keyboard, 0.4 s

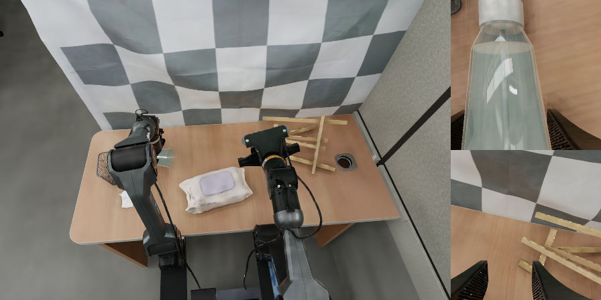R 96 680 428, -6 59 80, 97 -16 19, 35. L -290 889 511, -13 99 1, 17 1 98, 60. Camera 913, -2 85 52, 100 3 0

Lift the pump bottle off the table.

L> d1 r16 w1 i1 e1 x41
